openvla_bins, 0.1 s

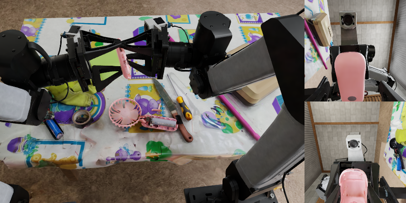R -61 -108 498, -100 -4 -8, -9 58 81, 39. L -73 -92 480, 96 -23 15, 0 -54 -84, 78. Camera 570, 6 -57 -82

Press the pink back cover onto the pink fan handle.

128 128 128 128 128 128 90 128 128 128 129 128 127 195
